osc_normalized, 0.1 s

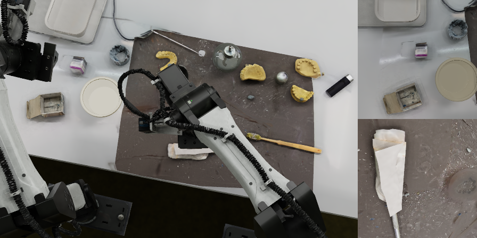R 222 6 126, 6 0 -100, 97 24 6, 46. L 261 339 310, 47 -1 -88, -2 -100 0, 94. Camera 4 -10 1101, 23 5 -97, 22 -98 0

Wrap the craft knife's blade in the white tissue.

[-0.003, 0.001, 0.000, 0.002, 0.003, 0.002, 0.00, 0.000, 0.000, 0.000, 0.000, 0.000, 0.000, -1.00]
